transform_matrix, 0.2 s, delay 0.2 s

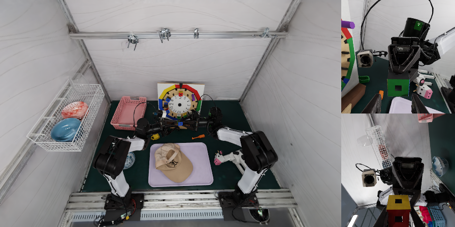R 347 -11 242, 0 100 0, -26 0 -96, 25. L 341 29 230, 19 -98 8, -95 -16 28, 35. Camera -121 64 881, 64 -1 -77, -2 -100 0
right matrix: 0.965 -0.262 0.001 0.347 -0.002 -0.004 1.000 -0.011 -0.262 -0.965 -0.004 0.242; gripper: 0.025
left matrix: 0.259 -0.947 0.192 0.341 0.126 -0.164 -0.978 0.029 0.958 0.278 0.076 0.230; gripper: 0.035

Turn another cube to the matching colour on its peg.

right gripper: 0.015
left matrix: 0.246 -0.949 0.197 0.341 0.133 -0.169 -0.977 0.027 0.960 0.266 0.085 0.234
